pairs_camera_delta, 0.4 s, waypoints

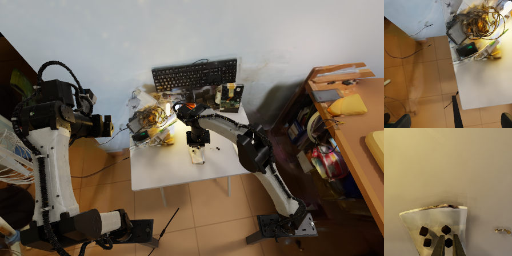R 30 87 933, 3 57 82, 100 -5 0, 9. L -317 4 667, 2 11 99, 100 -5 -1, 94. Camera 848, -2 -56 -83

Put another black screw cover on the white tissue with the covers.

R: position x=-1 y=-1 z=+0 rotation rx=+0.1 ry=-0.1 rz=+0.1 grip=+13 | L: position x=+0 y=+0 z=+0
